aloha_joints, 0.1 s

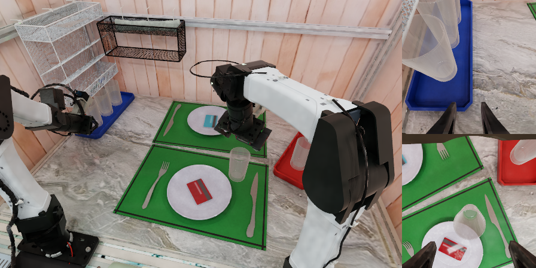R joints 35 98 91 -72 17 59, 317 -139 178, 31 -14 -94, -42 -91 -1, 91. L joints 25 96 47 4 19 19, 402 429 77, 75 -2 -66, -3 -100 -1, 30. Camera -173 -117 627, 73 15 -67, 20 -98 0
[0.431, 1.671, 0.816, 0.074, 0.335, 0.324, 0.33, 0.613, 1.718, 1.596, -1.262, 0.305, 1.031, 0.99]

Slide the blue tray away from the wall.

[0.432, 1.674, 0.821, 0.069, 0.344, 0.329, 0.33, 0.617, 1.722, 1.615, -1.283, 0.307, 1.033, 1.00]
